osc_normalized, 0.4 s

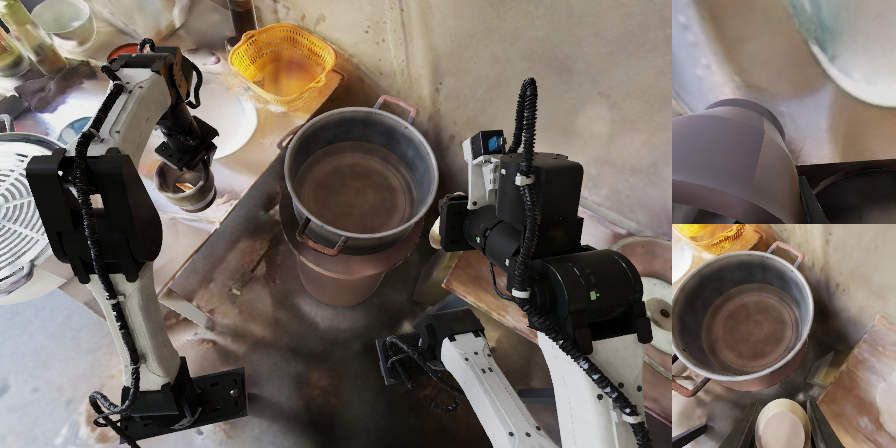R 178 -241 260, 70 -6 -71, -9 -100 0, 33. L 431 158 84, 2 -4 -100, 68 -73 4, 21. Camera -28 4 727, 40 -13 -91, -20 -98 5

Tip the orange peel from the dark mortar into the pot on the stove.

[0.000, 0.000, 0.000, 0.000, 0.000, 0.000, 1.00, -0.027, -0.120, 0.209, -0.125, -0.120, -0.004, 1.00]
